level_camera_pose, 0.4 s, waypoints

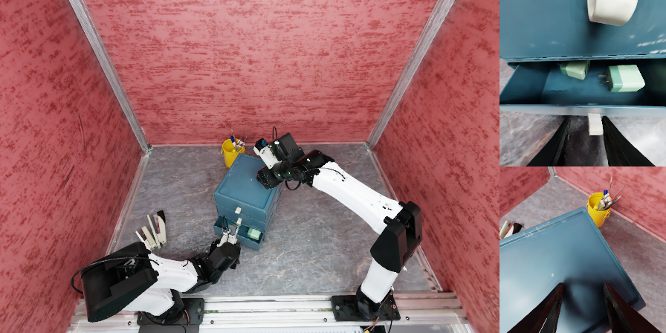R 52 645 511, -41 77 49, 76 -1 65, 53. L -68 855 353, 27 59 76, 93 5 -37, 41. Camera 880, 0 76 65, 100 0 0
R513661378459577549576499565053 L483714338527559576593505463041

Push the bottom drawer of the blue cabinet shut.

R515668375464583543577500564054 L489707346534543584592500462040
